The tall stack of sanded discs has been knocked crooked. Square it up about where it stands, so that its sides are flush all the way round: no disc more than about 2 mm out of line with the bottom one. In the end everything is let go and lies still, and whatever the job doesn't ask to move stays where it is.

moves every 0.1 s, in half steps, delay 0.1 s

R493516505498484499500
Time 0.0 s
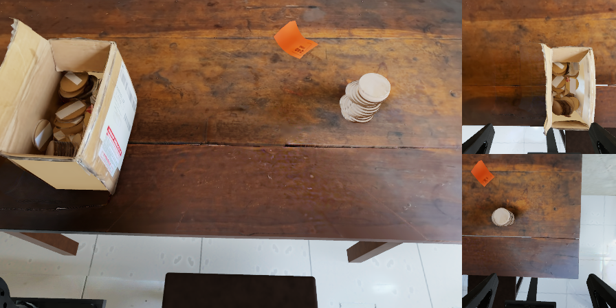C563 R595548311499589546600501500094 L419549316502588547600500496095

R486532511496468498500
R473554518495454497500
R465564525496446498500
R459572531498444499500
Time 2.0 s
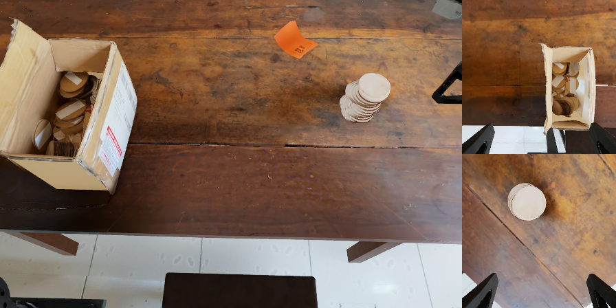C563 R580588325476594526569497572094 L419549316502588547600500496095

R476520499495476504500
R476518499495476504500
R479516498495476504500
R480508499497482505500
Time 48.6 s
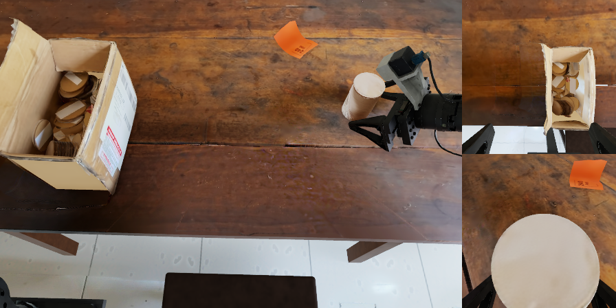C563 R561620337431556547557501582093 L419549316502588547600500496094

hold
hold
hold
R522484489
R543468473
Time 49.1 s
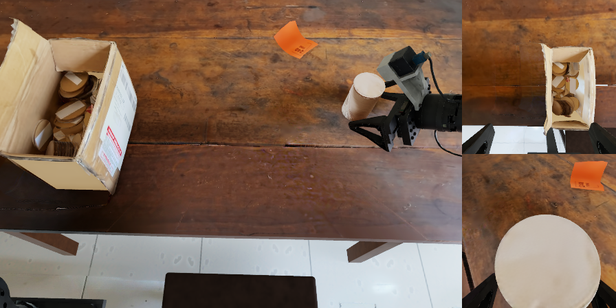C563 R561620336431555547557501582093 L419549316502588547600500496094

R565450457
R569442443
R556454439495494502500
R543462443494492504500
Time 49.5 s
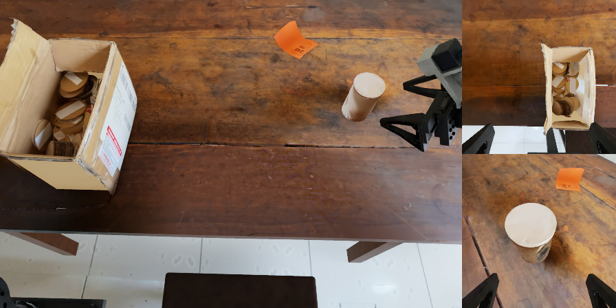C563 R573611332433554551560498580093 L419549316502588547600500496094

R519478463494490504500
R503488477495492502500
R493496487496492503500
R494496495
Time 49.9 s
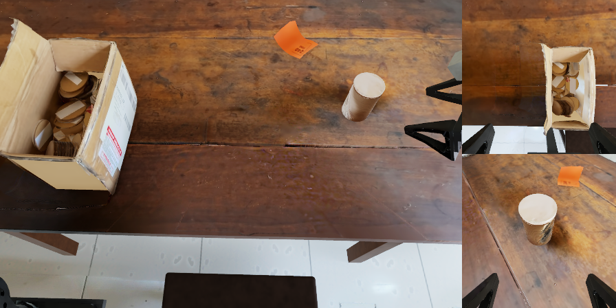C563 R577608326432555548558500581093 L419549316502588547600500496094

R495494502
R496494503
R497494505
R498498504
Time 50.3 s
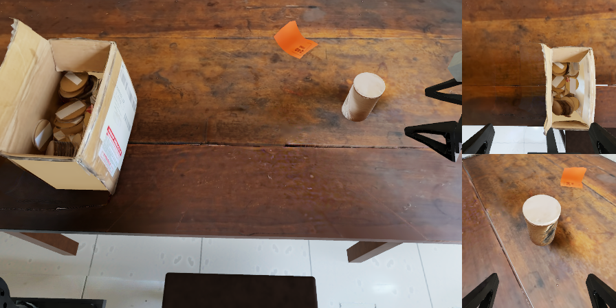C563 R577607326431555547557500582093 L419549316502588547600500496094

hold
hold
hold
hold
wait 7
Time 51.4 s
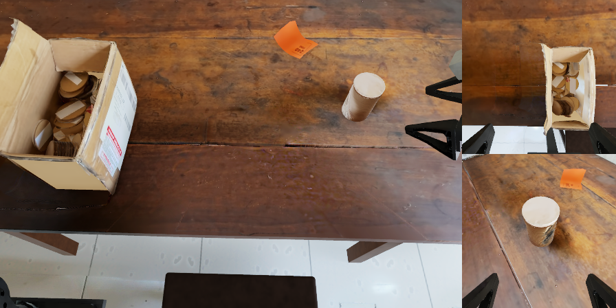C563 R577607326431554547557500582093 L419549316502588547600500496094

hold
hold
hold
hold
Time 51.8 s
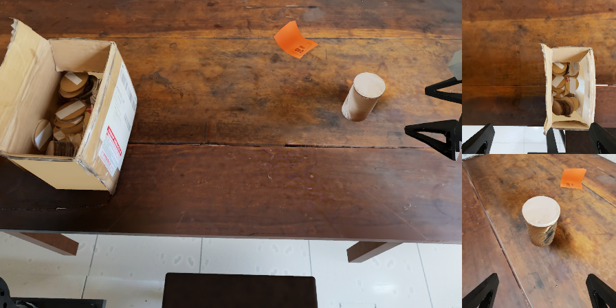C563 R577607326431555547557500582093 L419549316502588547600500496094

done
